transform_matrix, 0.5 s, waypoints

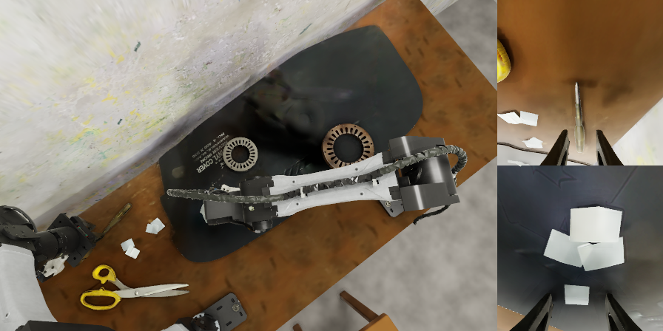R 168 52 15, -1 -2 -100, 62 -78 1, 52. L 324 407 36, 3 -21 -98, 97 25 -2, 28. Camera 153 88 764, 15 -10 -98, -54 -84 0
right matrix: 0.781 0.624 -0.012 0.168 0.624 -0.781 -0.019 0.052 -0.022 0.007 -1.000 0.015; gripper: 0.052
left matrix: -0.252 0.967 0.031 0.324 0.945 0.253 -0.209 0.407 -0.210 -0.023 -0.977 0.036; gripper: 0.028

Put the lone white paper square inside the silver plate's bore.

right matrix: 0.781 0.624 -0.016 0.167 0.624 -0.781 -0.021 0.053 -0.026 0.006 -1.000 0.023; gripper: 0.014
left matrix: -0.249 0.967 0.047 0.322 0.945 0.253 -0.207 0.405 -0.212 -0.008 -0.977 0.117; gripper: 0.087
